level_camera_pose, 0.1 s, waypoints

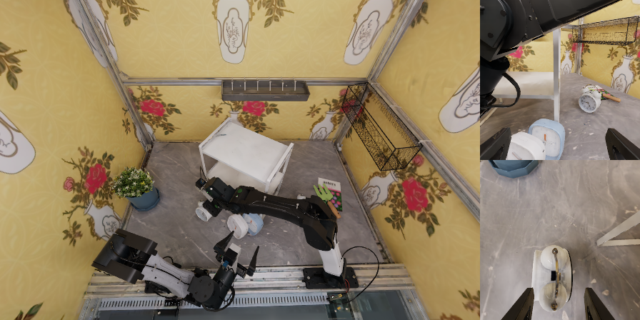R -123 767 398, -54 77 35, 56 2 83, 46. L 20 681 210, 51 -6 86, 86 0 -51, 92. Camera 894, 1 77 64, 100 -1 0
R469692349446577535556502583046 L505670302551494586586500449092

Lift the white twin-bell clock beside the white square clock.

R465696352444576534555503583045
